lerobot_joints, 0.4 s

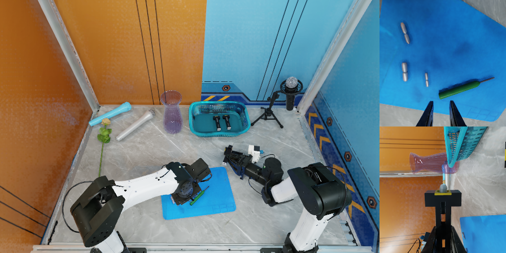R joints 14 104 23 73 -37 85, 351 -112 111, 62 78 -10, -5 -9 -99, 16. L joints -53 94 63 -49 -6 -83, 210 62 64, 20 -7 -98, 50 -85 16, 21. Camera -132 55 900, 64 0 -77, 0 -100 1
{"right_j1.pos": 14.3, "right_j2.pos": 103.9, "right_j3.pos": 23.1, "right_j4.pos": 73.4, "right_j5.pos": -37.2, "right_j6.pos": 84.6, "right_grip.pos": 17, "left_j1.pos": -52.6, "left_j2.pos": 93.6, "left_j3.pos": 62.7, "left_j4.pos": -49.2, "left_j5.pos": -6.3, "left_j6.pos": -82.8, "left_grip.pos": 23}

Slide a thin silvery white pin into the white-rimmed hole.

{"right_j1.pos": 14.0, "right_j2.pos": 104.8, "right_j3.pos": 23.0, "right_j4.pos": 74.8, "right_j5.pos": -37.3, "right_j6.pos": 85.1, "right_grip.pos": 0, "left_j1.pos": -53.0, "left_j2.pos": 98.0, "left_j3.pos": 61.1, "left_j4.pos": -49.4, "left_j5.pos": -7.6, "left_j6.pos": -84.1, "left_grip.pos": 23}
